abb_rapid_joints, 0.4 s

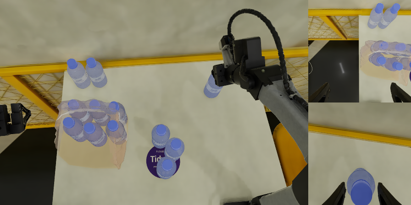R joints 9 98 78 -34 0 0, 446 -242 159, 58 9 -81, 15 -99 0, 51. L joints 13 76 97 -83 7 11, 277 353 309, 48 -1 -88, 0 -100 2, 93. Camera 68 14 821, 39 -3 -92, -7 -100 0
T_ROB_R: MoveAbsJ [8.7,98.3,78.0,-33.7,-0.1,-0.2], vmax, fine, tool0;
T_ROB_R: g_MoveTo 51.0;
T_ROB_L: MoveAbsJ [13.1,76.4,96.9,-82.5,7.1,11.2], vmax, fine, tool0;
T_ROB_L: g_MoveTo 93.2;

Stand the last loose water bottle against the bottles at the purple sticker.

T_ROB_R: MoveAbsJ [8.7,98.9,77.5,-33.3,0.0,0.1], vmax, fine, tool0;
T_ROB_R: g_MoveTo 52.1;
